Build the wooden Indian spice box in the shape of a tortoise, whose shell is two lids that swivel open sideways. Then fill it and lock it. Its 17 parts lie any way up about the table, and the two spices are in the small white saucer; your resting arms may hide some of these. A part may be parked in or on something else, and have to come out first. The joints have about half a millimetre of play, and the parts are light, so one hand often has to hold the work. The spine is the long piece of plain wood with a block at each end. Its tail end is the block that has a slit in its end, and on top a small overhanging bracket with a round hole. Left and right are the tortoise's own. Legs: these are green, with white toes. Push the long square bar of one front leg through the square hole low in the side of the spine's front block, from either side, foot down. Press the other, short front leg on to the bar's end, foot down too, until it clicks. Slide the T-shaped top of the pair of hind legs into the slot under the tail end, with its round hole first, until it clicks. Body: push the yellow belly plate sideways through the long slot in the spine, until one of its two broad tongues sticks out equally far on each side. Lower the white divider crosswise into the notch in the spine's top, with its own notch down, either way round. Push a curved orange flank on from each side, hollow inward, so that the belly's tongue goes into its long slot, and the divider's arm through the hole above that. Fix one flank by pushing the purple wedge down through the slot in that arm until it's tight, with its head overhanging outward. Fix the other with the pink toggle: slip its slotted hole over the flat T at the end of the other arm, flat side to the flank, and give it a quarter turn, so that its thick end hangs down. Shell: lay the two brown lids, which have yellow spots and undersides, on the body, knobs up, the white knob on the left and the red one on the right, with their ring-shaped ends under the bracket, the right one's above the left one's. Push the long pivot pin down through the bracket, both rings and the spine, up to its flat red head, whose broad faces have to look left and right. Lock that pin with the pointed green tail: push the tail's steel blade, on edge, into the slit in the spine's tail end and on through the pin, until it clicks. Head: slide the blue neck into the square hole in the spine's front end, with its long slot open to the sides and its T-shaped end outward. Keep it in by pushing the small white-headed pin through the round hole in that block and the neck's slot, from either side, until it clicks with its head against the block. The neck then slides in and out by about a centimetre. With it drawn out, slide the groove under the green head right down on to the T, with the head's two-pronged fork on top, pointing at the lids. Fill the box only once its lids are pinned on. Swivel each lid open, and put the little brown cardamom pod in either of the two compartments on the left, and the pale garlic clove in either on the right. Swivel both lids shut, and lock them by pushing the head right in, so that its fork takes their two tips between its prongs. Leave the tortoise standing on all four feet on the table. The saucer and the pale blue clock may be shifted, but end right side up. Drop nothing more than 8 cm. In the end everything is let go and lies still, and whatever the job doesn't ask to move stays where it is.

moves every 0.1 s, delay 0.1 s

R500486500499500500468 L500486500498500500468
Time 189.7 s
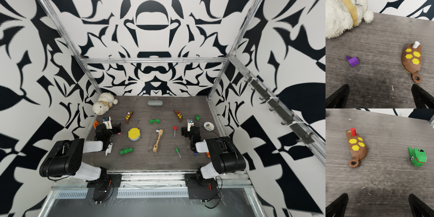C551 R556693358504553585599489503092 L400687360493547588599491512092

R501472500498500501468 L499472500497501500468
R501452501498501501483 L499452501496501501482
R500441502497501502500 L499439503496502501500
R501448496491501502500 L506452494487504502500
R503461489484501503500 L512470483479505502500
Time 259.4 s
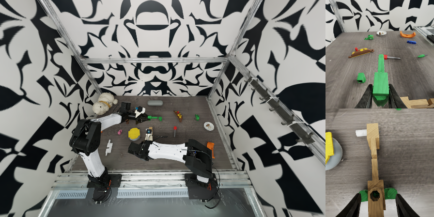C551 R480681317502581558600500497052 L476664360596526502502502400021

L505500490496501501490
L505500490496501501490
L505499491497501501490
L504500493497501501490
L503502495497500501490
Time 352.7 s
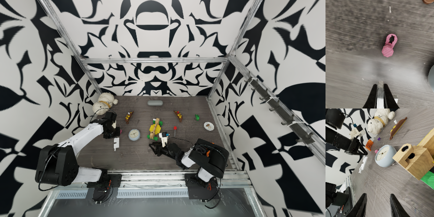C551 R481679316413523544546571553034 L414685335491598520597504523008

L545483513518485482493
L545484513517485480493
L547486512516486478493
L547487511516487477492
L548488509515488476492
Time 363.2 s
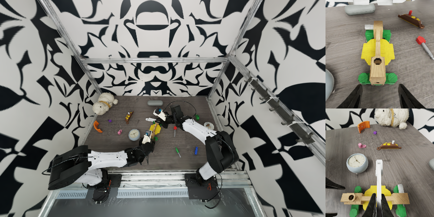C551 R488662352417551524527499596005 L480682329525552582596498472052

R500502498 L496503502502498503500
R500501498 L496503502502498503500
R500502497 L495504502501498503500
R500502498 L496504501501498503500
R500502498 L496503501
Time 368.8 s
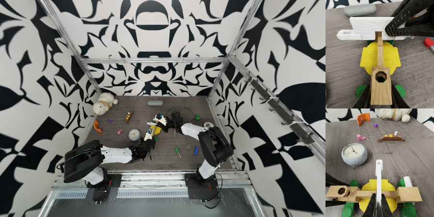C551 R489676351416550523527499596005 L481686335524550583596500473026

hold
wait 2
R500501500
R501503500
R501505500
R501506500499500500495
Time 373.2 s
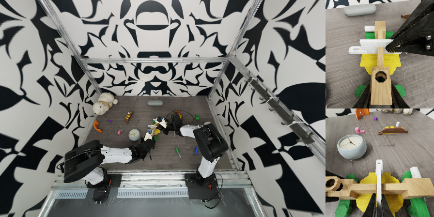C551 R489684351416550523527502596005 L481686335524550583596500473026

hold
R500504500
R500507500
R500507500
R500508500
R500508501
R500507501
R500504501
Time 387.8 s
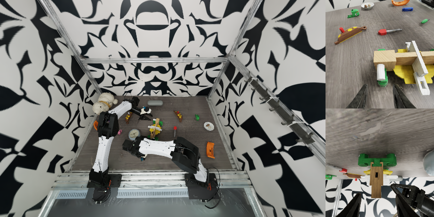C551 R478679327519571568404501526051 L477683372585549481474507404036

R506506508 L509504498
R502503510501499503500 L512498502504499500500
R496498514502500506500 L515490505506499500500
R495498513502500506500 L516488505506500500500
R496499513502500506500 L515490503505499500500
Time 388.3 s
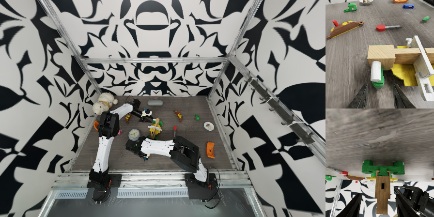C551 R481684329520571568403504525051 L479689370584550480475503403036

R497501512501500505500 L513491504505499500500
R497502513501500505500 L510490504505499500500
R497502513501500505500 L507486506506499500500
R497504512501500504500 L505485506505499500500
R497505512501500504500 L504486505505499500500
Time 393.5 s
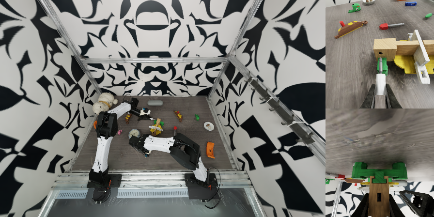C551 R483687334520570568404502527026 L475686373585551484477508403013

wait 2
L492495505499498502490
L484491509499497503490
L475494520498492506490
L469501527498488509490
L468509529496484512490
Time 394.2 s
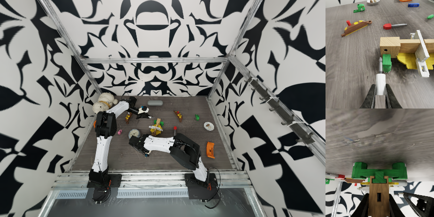C551 R483687334520570568404502527026 L469683378585552489483508402013

L468515530495482514490
L469517532496481514490
L469518535497481514490
L475524530499484511490
L482529524500488509490
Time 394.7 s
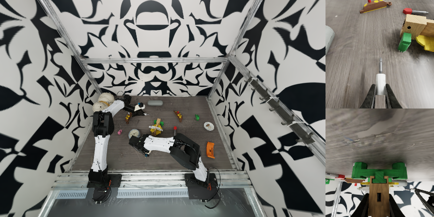C551 R483687334520570568404502527026 L458689388579561502503499400013

L489525516500492507490
L494525509500495506490
L496524505500497505490
L496518504501498504490
L497513504501498504490
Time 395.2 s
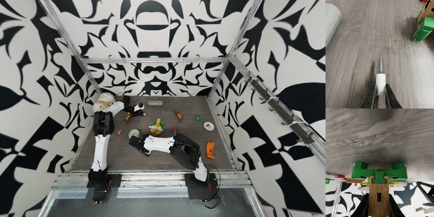C551 R483687334520570568404502527026 L456696391577564505508499400013

L497509504501498504490
L497507503501498504490
L497507503501498504490
L497507502501498504490
L498505502501499503490
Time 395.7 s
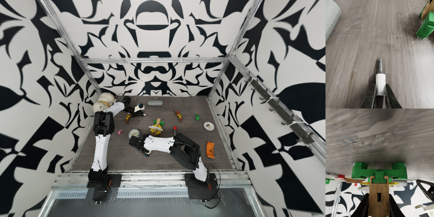C551 R483687334520570568404502527026 L455698391576565506509499400013

L499501502
L499500502501500502522
L499500501500500502522
L499500501500500501518
L501498500
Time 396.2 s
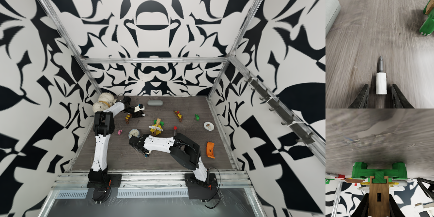C551 R483687334520570568404502527026 L455698391575566507510500400033

L501498500
L501498500
L495494500
L490489499
L487485498
L483484498
L487485498
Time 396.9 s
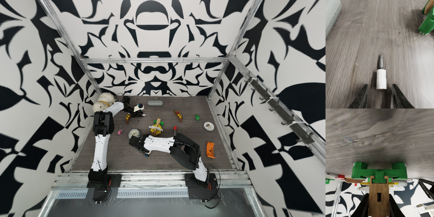C551 R483687334520570568404501527026 L452697391574567507511498401033

L493486499
L498488499503501499500
L501488500503502499500
L501488500503501499500
L501487500503501498500
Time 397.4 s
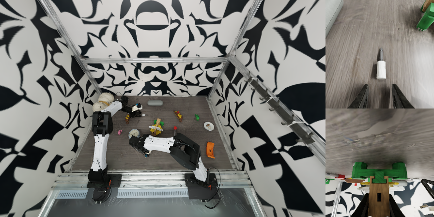C551 R483687334520570568404501527026 L450697391574567506511497401033

L501488501503501498500
L501488501503501498500
L501489500
L501490500
L501494499
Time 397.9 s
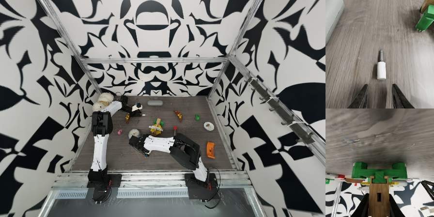C551 R483687334520570568404501527026 L450694391574567508510500400033

hold
L500504498
L500504499
L499503500
L499503501
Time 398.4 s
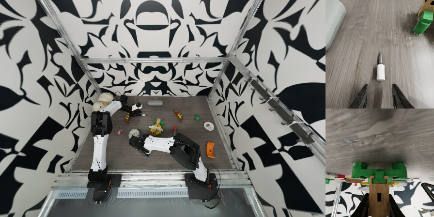C551 R483687334520570568404501527026 L450693391575566507510500400033

L499503501
L500503501
L500503500
L500503500
L500503500
L492490500499499501500
L485478499498498501500
L475468499494492503500
L469462499490487505500
L466463496486483507500
L466464495485481509500
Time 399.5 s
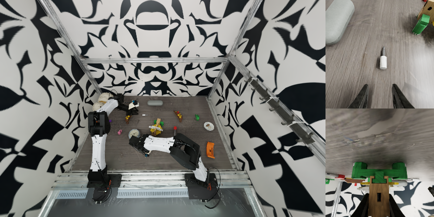C551 R483687334520570568404501527026 L442686391573567509519493402033

L466471493484479510500
L466477491483478510500
L465483491483477510500
L464486490483477510500
L464488490484476510500
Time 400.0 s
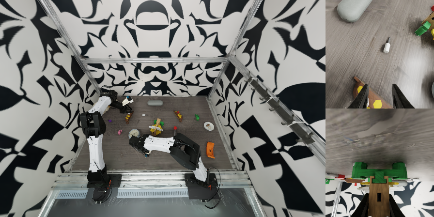C551 R483687334520570568404501527026 L429680390565575513544478413033

L464489488484476510500
L464490487484476510500
L464492486484476510500
L464494484484475509500
L464495482484475509500
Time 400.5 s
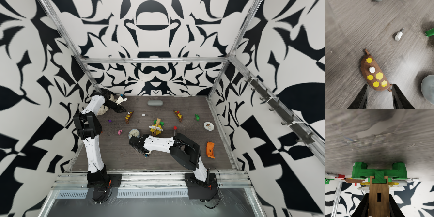C551 R483687334520570568404501527026 L418677387556581516565469431033

L465494482484475509500
L465493483485475509500
L465493481485475509500
L465494480485474509500
L465494479486474510500
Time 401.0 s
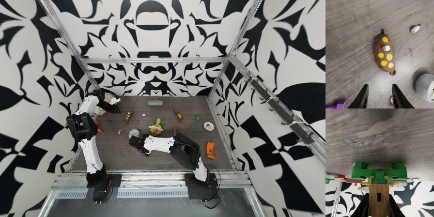C551 R483687334520570568404501527026 L404677382545588516585464461033

L466494478486474510500
L466494477487474510500
L466494477487474510500
L466494476488473510500
L466494476488473510500
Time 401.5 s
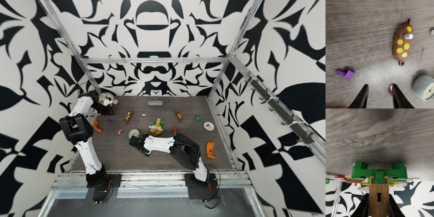C551 R483687334520570568404501527026 L393676375534593514594467494033

L466495475488473510500
L466495476489473510500
L467497474488473510500
L468497473489473511500
L468497473489473511500
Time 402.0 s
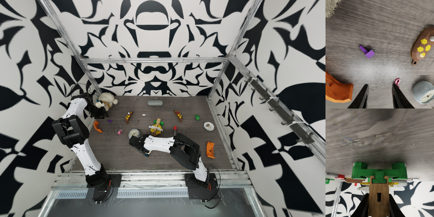C551 R483687334520570568404501527026 L383677369524596511593473524033

L468497472490473511500
L467499473491473512500
L468502472491472512500
L470506475492474512500
L473508479493477512500
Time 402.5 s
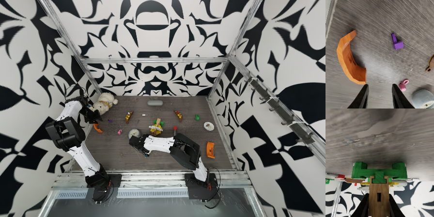C551 R483687334520570568404502527026 L373679358515599505581485557033

L476508482494481512500
L480504487496486511500
L483502490498489510500
L485501492498491509500
L486501492498492508500
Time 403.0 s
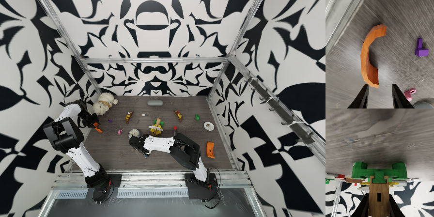C551 R483687334520570568404502527026 L369684354510600501572492569033

L486501492498493508500
L487502491498493508500
L487502491498494508500
L487501492498494508500
L488498494499495507500
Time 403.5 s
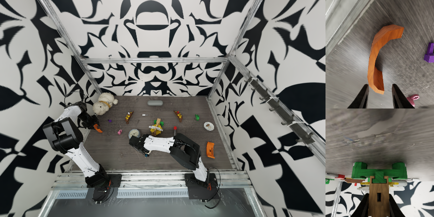C551 R483687334520570568404502527026 L368687352508600500567495574033

L489495495499496507500
L491494495499497507500
L491493495499498507500
L492493495498498506500
L492494495498498506500
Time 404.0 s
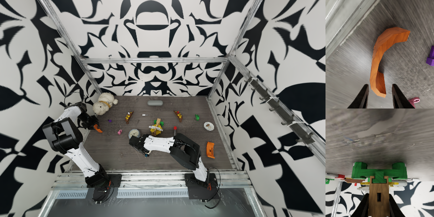C551 R483687334520570568404502527026 L367687352506600501566495575033

L493495496498498505500
L495496497499499504500
L498498498
L500499498
hold
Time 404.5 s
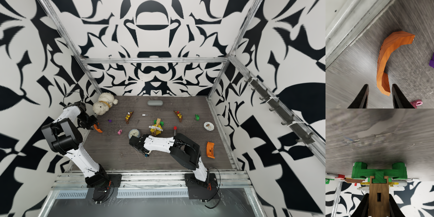C551 R483687334520570568404502527026 L365686351501600500565499576033

L501502499
L502501500
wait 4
L501506501
L500511501
L500514501
L499514503
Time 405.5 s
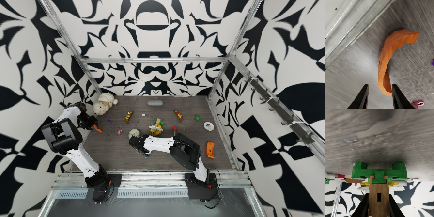C551 R483687334520570568404502527026 L365687350501600499565500576033

L498514504
L498514505
L498516504
L499517504
L499516503
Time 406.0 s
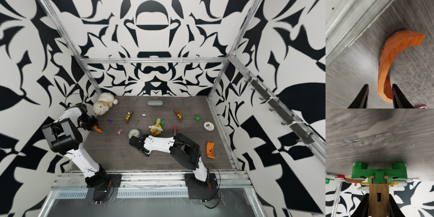C551 R483687334520570568404502527026 L365690350500600500565500576033

L499514503
L499512503
L499511503
L500511502
L500511502
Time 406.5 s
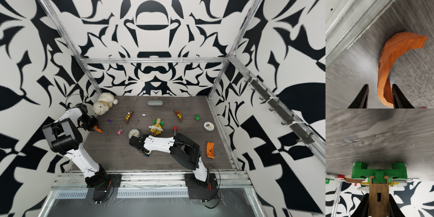C551 R483687334520570568404502527026 L365690350500600501565499576033

L500510502
L500508501
L500504501
L500500501500501500466
L500499501500500500466
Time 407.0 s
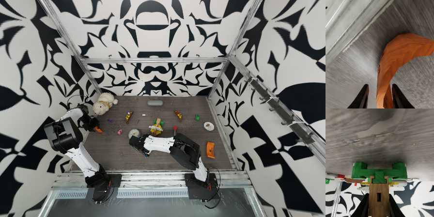C551 R483687334520570568404502527026 L365693351501600500565500576014

L500499500500500500486
L500499501500500500491
L500499501500500500492
L500499501500500500492
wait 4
L500485500
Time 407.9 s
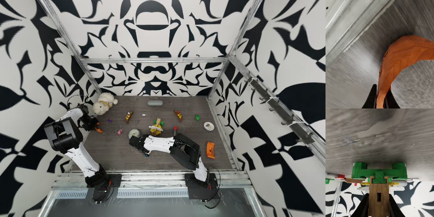C551 R483687334520570568404502527026 L364693350501600499565500576009

L500471500
L514458507500504500492
L529451512499508500492
L540457513498511500492
L546466511498511500492
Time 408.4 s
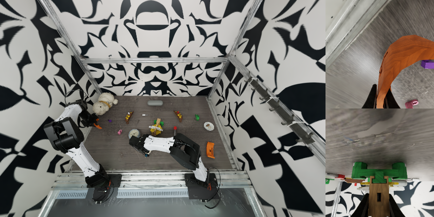C551 R483687334520570568404502527026 L367683356500600501569499573009

L542477504497509499492
L539483502496508500492
L539485504498508500492
L538488506498508501492
L541493504498509501492
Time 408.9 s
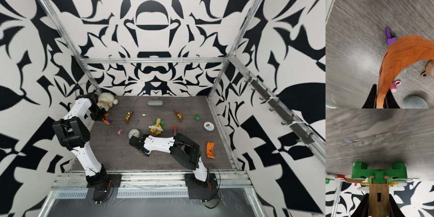C551 R483687334520570568404502527026 L387675362501600500581499559009

L541495504498509501492
L540497503498508501492
L539498502498508502492
L540499501499508502492
L539499500499508502492
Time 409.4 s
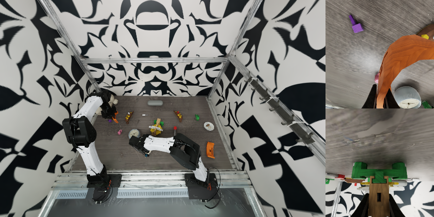C551 R483687334520570568404502527026 L404674365501600499588499547009

L539500499499509502492
L538501498499509502492
L538501497499508503492
L538501495499508503492
L538501495499508503492
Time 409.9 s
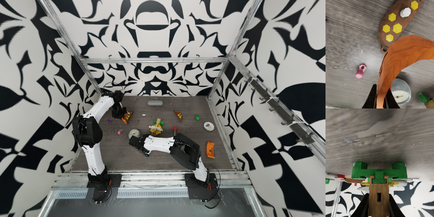C551 R483687334520570568404502527026 L424675364501600498595500531009

L537502494500508503492
L536503492500508503492
L536504490500508503492
L536505490500508503492
L535509489500508503492
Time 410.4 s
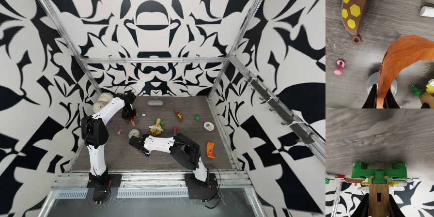C551 R483687334520570568404502527026 L442676361500600497599501517009

L535512488500508503492
L534512489501508502492
L531518488501507502492
L526523487501506503492
L521524488500504503492
